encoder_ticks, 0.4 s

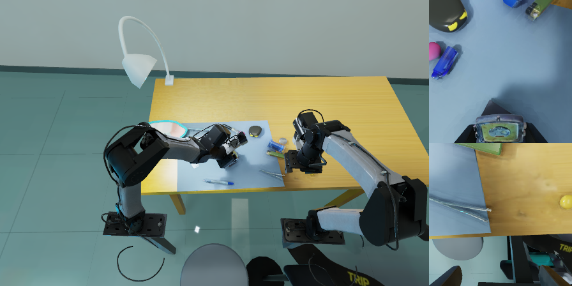R joints 15 74 53 -69 0 15, 189 -254 104, -1 1 -100, 1 -100 -1, 69. L joints -47 107 52 6 11 10, 279 -33 29, 30 -59 -75, -89 -46 1, 46. Camera -160 31 873, 50 1 -86, 4 -100 1
2219,2888,2652,1265,2052,2217,69,1508,3261,2640,2117,2170,2166,46

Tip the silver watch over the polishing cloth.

2219,2888,2652,1265,2052,2217,70,1508,3262,2638,2145,2170,2165,41
